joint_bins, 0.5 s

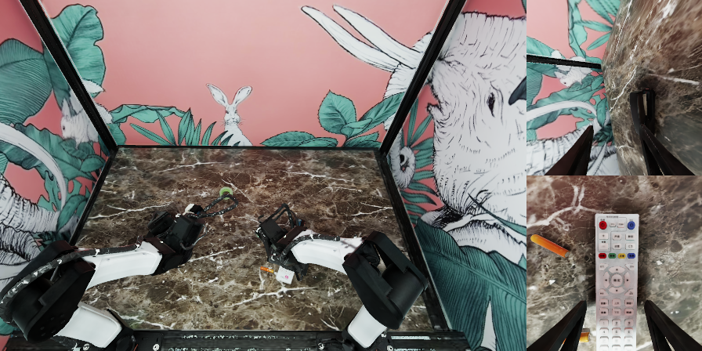R joints 43 94 47 -35 18 63, 242 -145 24, 31 -12 -94, -35 -94 1, 73. L joints -35 86 33 2 -61 31, 325 249 110, 75 53 -39, -20 -39 -90, 57. Camera -122 -56 882, 63 0 -77, 0 -100 1

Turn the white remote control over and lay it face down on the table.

128 127 128 128 128 128 200 128 128 128 128 128 128 158
